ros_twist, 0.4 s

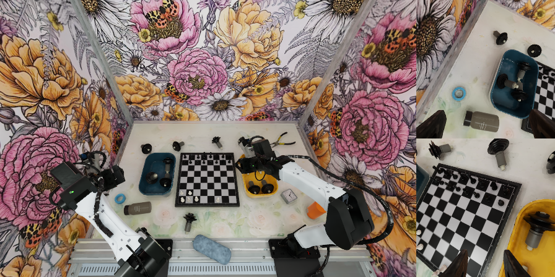R 331 -102 143, 47 45 -76, 40 -88 -26, 42. L 207 435 255, 69 9 -72, 35 -91 22, 92. Camera -129 61 887, 64 -1 -77, 0 -100 1

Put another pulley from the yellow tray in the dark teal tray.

right_twist: {linear: {x: 0.005, y: -0.098, z: -0.044}, angular: {x: 0.00, y: 0.05, z: -0.27}}
right_gripper: {position: 0.043}
left_twist: {linear: {x: 0.000, y: 0.000, z: 0.000}, angular: {x: 0.00, y: 0.00, z: 0.00}}
left_gripper: {position: 0.092}
